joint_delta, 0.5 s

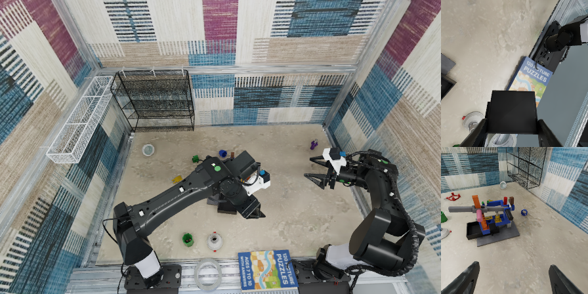R joints -29 82 65 -68 -74 -85, 299 -282 250, 49 83 -28, 86 -51 0, 73. L joints -58 96 99 -71 23 -6, 148 -49 244, -16 -49 -86, -79 -46 40, 51. Camera -112 48 915, 62 0 -79, -3 -100 -2

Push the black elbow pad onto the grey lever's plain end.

R500500500500500500501 L589381306701675731459
